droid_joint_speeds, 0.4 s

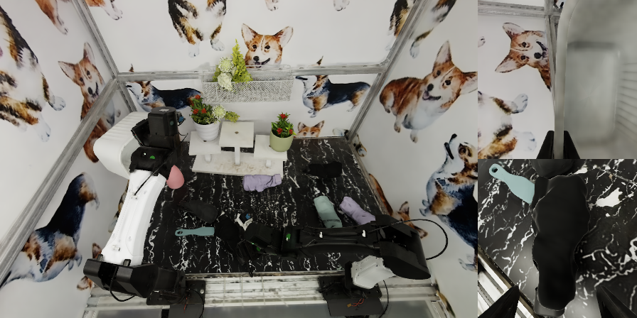R joints 71 89 50 -16 8 38, 139 55 85, 31 51 -80, 58 -77 -27, 76. L joints -11 81 98 -39 -57 68, 368 375 455, 66 73 -20, -10 -18 -98, 6. Camera -125 72 885, 64 0 -76, -3 -100 -2

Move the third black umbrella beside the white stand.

[-0.01, 0.21, 0.02, 0.19, 0.00, -0.01, 0.15, 0.00, 0.00, 0.00, 0.00, 0.00, 0.00, 1.00]
